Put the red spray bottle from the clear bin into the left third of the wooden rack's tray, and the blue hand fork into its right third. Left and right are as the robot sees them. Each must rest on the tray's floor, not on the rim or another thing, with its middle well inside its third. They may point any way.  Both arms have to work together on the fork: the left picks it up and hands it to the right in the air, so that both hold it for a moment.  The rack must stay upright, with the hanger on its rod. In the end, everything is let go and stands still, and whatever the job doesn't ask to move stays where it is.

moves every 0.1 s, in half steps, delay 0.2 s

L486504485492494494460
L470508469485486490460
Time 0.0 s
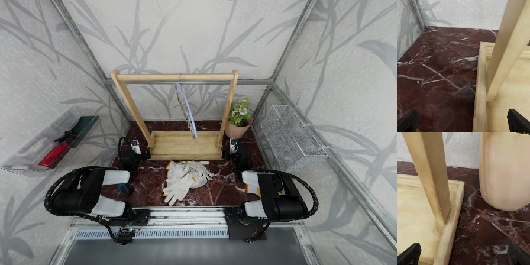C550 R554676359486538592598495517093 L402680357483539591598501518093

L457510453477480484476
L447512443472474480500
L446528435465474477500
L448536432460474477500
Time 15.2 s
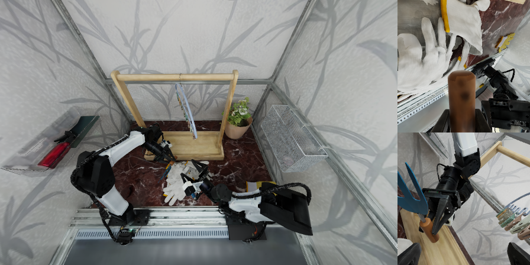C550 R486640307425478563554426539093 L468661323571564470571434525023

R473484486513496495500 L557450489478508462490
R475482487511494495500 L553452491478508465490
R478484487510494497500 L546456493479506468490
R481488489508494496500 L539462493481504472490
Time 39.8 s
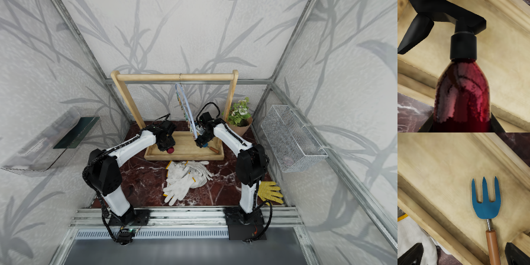C550 R508667363475593526571499571088 L452673358495594535585486551042

L476538537505492528490
L475530532506492529490
L475528532506492529490
L477528523505494528490
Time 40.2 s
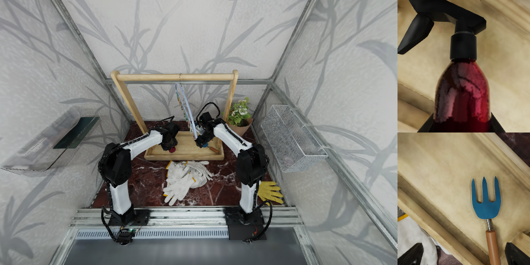C550 R508667363475593526571499571088 L451682365485592535584493554042

L478520517504496525490
L482512512504496522490
L486506510503496520490
L487504505503498520490
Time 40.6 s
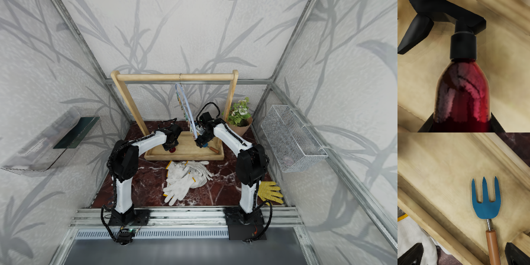C550 R508667363475593526571499571088 L448689368476590536583500556042

L489506502502498518490
L490506498500500517490
L491510496499500519490
L493506495500500517490
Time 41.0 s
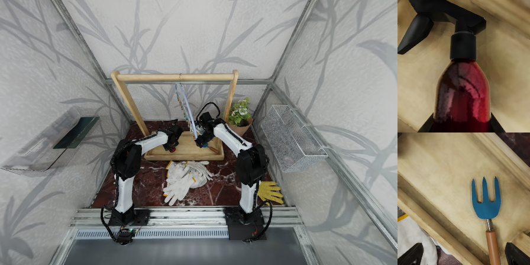C550 R508667363475593526571499571088 L447691370472589537582502558042

L493500495498500516490
L495494494500500514490
L493490495501500513490
L493490493499502512490
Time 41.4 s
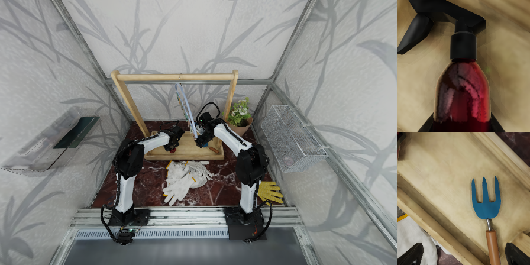C550 R508667363475593526571499571088 L447694371469588537581504558042

L494490491499502512490
L494492491498502510490
L495494494497502508490
L493496495
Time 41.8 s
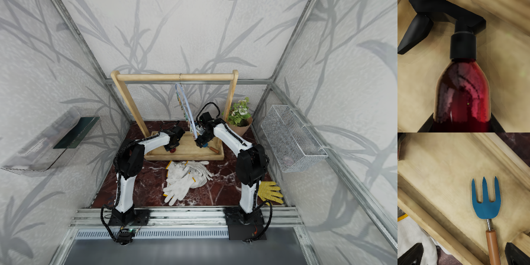C550 R508667363475593526571499571088 L447693371467587538581505558042

L495498497
L497502498
L498500499
hold
